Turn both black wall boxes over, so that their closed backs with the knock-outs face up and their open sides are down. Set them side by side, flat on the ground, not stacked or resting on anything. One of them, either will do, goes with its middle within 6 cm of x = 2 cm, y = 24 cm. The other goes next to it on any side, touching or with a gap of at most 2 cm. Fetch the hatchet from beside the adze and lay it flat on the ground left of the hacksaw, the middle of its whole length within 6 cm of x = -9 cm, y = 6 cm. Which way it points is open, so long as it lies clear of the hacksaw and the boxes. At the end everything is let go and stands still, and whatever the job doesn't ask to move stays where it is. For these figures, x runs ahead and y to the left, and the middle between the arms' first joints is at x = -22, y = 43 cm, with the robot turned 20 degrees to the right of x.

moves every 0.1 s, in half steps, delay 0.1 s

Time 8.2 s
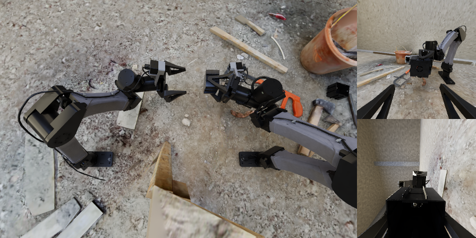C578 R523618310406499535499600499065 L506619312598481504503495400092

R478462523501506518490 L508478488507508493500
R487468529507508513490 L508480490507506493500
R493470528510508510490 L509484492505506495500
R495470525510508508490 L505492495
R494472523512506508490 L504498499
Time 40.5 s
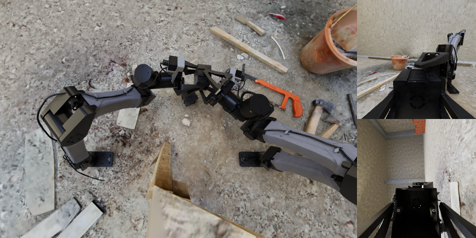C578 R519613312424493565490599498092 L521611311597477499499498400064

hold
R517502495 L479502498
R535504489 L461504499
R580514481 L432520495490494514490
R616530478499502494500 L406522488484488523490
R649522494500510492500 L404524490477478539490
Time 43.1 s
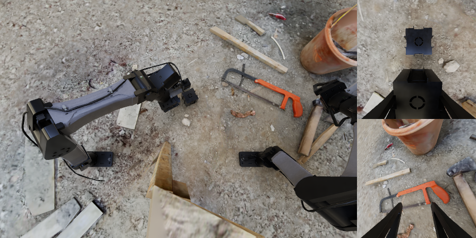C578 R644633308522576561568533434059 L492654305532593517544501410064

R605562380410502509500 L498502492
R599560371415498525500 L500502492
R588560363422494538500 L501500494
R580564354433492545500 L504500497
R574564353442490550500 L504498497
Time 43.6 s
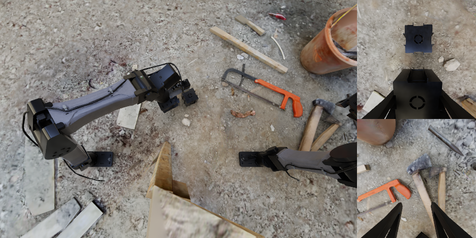C578 R671639291521595523563504423059 L491655305531594515544500410064

R551582372456490545500 L504498497
R529594395467490539500
R493590432475488531500
R480574459482490524500
R474554472487494519500
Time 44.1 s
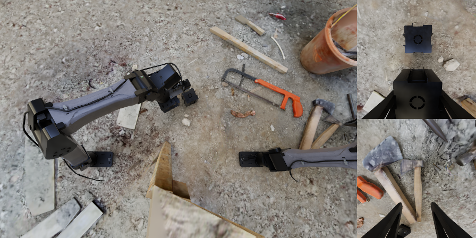C578 R686651274507600505564500423059 L491655305531594515544500410064

R473546477489496518500
R477538478489498516500
R477536478491500516500
R477536478491500516500
R477536478489500518500
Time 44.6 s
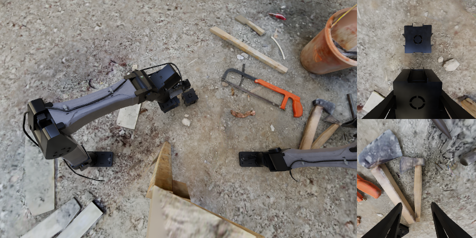C578 R685653273505600504566500425059 L491655304531594515544500410064

R480532479491500516500
R484522483494500511500
R486508489495500507500
R491500494
R491498498
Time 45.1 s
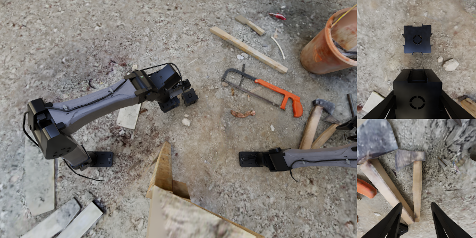C578 R684657271501600501566500425059 L491655304531594515544500410064

R492498500
R492498500
R496498501
hold
hold
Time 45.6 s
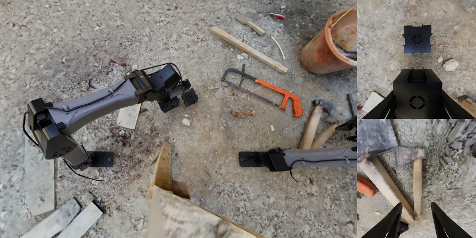C578 R683657270499600500566501425059 L491655304531594515544500410064

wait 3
R504514501 L507510503
R506530499502502500500 L513522506500498500490
R507560497 L524542510
R510586498 L536562517502496500490
R516584499 L541574521
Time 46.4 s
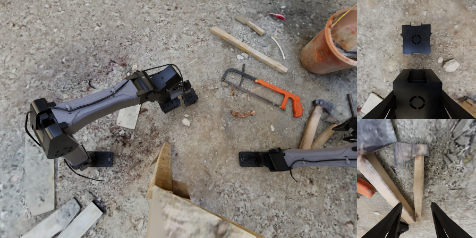C578 R681662270496600499566502425059 L492657304530594514543500410064

R523570504504502491500 L539572525504494497490
R530548506506502487500 L531552525505492495490
R527540505506502487500 L523540522505492495490
R523534504504502489500 L516524519505492495490
R519530502502502491500 L511518514504492497490
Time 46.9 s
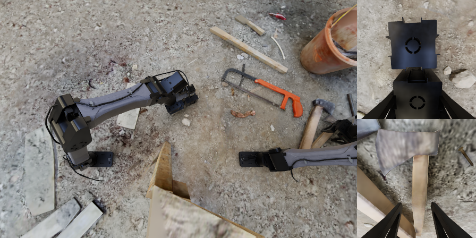C578 R681673270496600499566502425059 L497668306530594514543499409064

R519522502503502493500 L504520511502492500490
R517516503503502493500 L502520510502492502490
R515512501503502493500 L502520508502492502490
R515510501503502493500 L502520508502492502490
R513510502503502495500 L500518508500494502490
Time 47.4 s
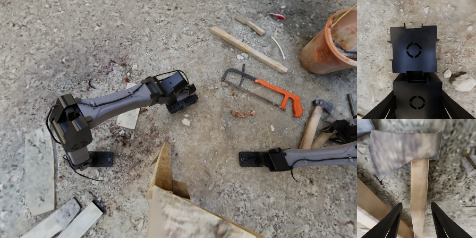C578 R682675270497600499566502425059 L498668306532594515543499410064

R510510500 L497512507
R508508500 L497506505
R506506499 L497506505
R504504499502502498460 L499506504500498502523
R502502500500500500460 L499506504500500502523
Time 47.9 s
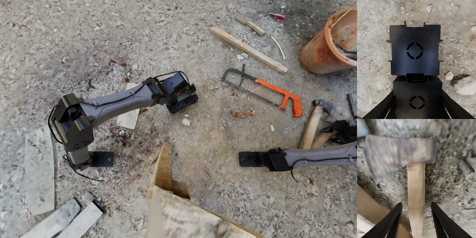C578 R683676270499600500566501424050 L498669306531594515545499411066

R500500500500500500468 L499506504500500502518
R500500498498500500478 L498494500
R502500500498500500478 L500486502
R500500500498500500478 L502486502
R502482498 L498474498
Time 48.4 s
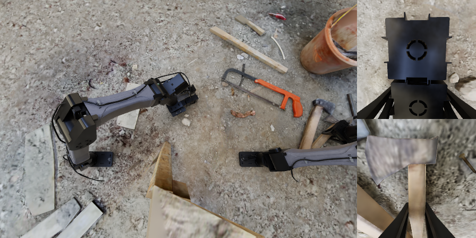C578 R683676270499600501565502424030 L498672307529594515546500411086

R503464495 L493464497
R504414491 L484432491
R505366485 L475400487
R486338511500492498490 L466368482
R459330539500482498490 L466344482503502495500
R415364578500464500490 L466348482503502495500
R389402611498448502490 L462366481
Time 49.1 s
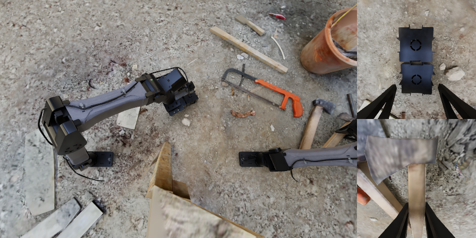C578 R685661272500600500567500426030 L496658305530594516546500411086

R381434621500434502490 L460404481
R387452613500428502490 L462430483
R392456596502426500490 L467450486
R393456588502426500490 L473458489
R384456584504422499490 L480458492
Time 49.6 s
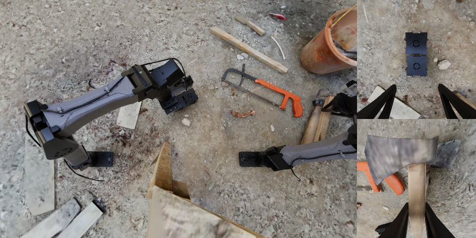C578 R666656297498600499592501461030 L492647303529594515546500411086

R379454580504420499490 L485458495
R373454571504420499490 L487456496
R372454565506420499490 L487456496503504495500
R368454554506420501490 L489460498503504495500
R364454547506420501490 L493472497
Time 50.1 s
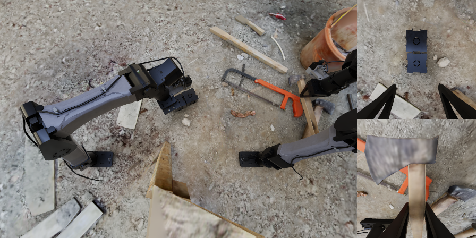C578 R644656316499600498599502512030 L491644303529594515546500411086

R361454539506420501490 L499488496
R358454534507420503490 L501504496
R355456520507420503490 L501510496
R355454510507420503490 L504508497
R354456494507418503490 L504508499
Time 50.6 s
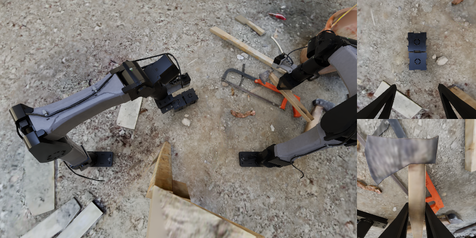C578 R617657326499600497580503560030 L490641303530594517545501411086

R355454485507418505490 L504508499
R356454471507420505490 L504508499
R359454464509420506490 L502508500
R356456450509424506490 L502508500
R351458443509428506490 L502508502
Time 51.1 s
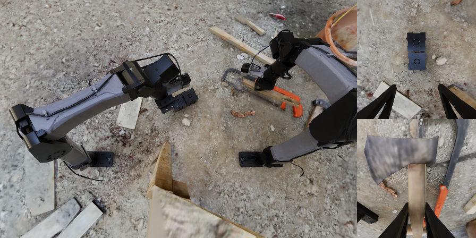C578 R589656323500600495540504592030 L490641303531594516545500411086

R351478443509444506490 L502508502
R353500445510456508490 L502508502
R399540461508476509490 L502506500
R441568481510492508490 L502506502
R474564501510504508490 L502506502
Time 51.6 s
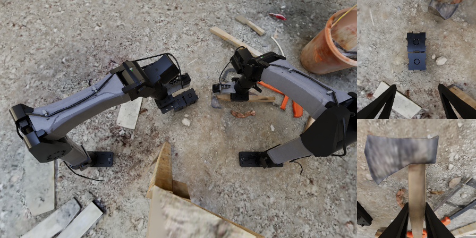C578 R562663311501600494504506600030 L490641303531594516545500411086

R485550515511506506490 L502506502
R482530522511506506490 L502506502
R482518522511504506490 L502504502
R487508515507504505490 L500502502
R489504508505502505490
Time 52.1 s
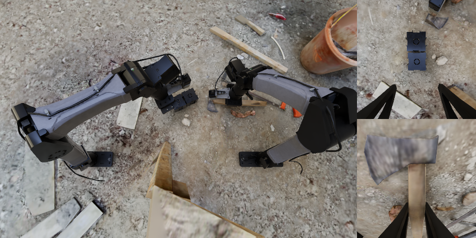C578 R561674311499600497505503600030 L490642303530594515545500411086

R489502506505502503490
R491500504
R491500504
R491500504
R491500504
R491500504
R493500503
R493500505
R493500505503504504519
R493500505503504504519
R495500505503504504516
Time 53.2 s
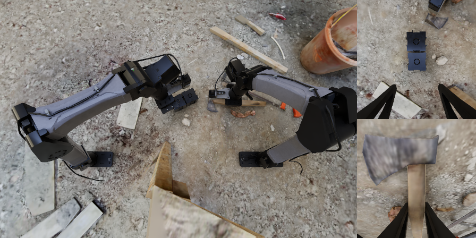C578 R561675312498600498505502600040 L490642303530594515545500411086

R497498496
R500498492
R500498492
R500480492
R500462492
R500416492
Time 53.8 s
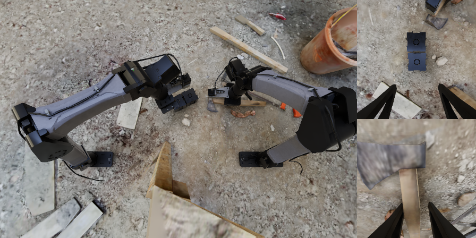C578 R560675313498600500507500600048 L490642303531594516545500411086

R499370496
R498342498
R502338489
R508378476
R512414467491498496500
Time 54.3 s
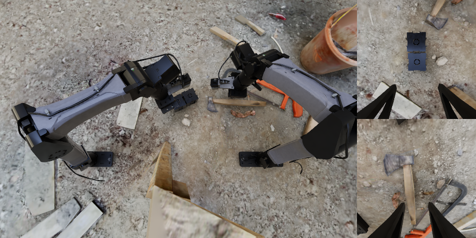C578 R559655317496600503507497600048 L490642303531594516545500411086

R512448465489498496500
R509462472493498497500
R504468481
R502470487
R500470490
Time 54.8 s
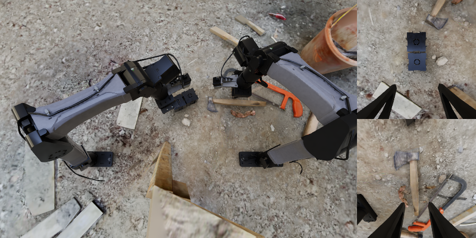C578 R560650314498600498507502600048 L490642303531594516545500411086

R500470490
R498472492
R497478494
R497490496
hold
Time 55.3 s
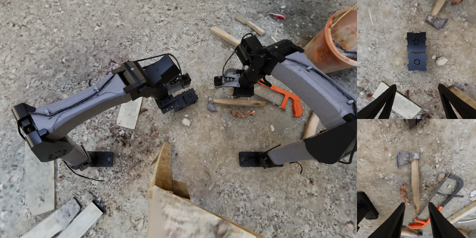C578 R560646313498600500507500600048 L490642303531594516545500411086

hold
hold
hold
hold
hold
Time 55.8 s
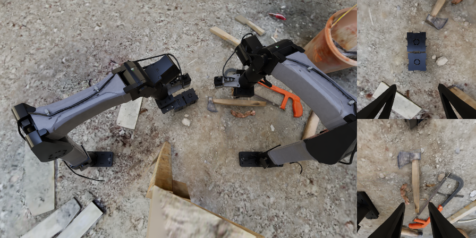C578 R560646313498600500507501600048 L490642303531594516545500411086

hold
hold
hold
hold
hold
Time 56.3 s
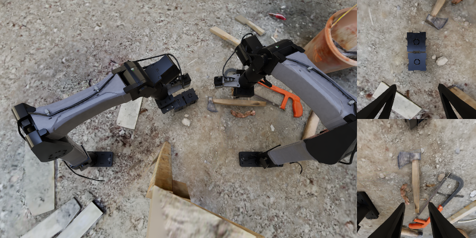C578 R560646313498600499507501600048 L490642303531594516545500411086

hold
hold
hold
hold
hold
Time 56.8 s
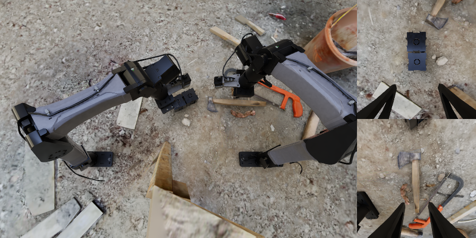C578 R560646313498600499507501600048 L490642303530594515545500411086

done
